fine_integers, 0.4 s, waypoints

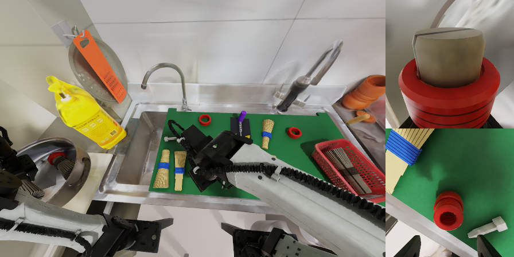R 189 -25 95, 7 7 -100, 64 -77 -1, 60. L 119 624 106, -40 28 -88, 77 -42 -48, 53. Camera 78 -2 556, 55 7 -83, 7 -100 -3
18920,-2522,9483,-29128,-10429,-1322,5953,11905,62449,10592,-23064,-13418,2882,5323

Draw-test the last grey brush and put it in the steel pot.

18943,-2519,9643,-29114,-10405,-1420,6000,11745,62460,10698,-23038,-13420,2867,1174
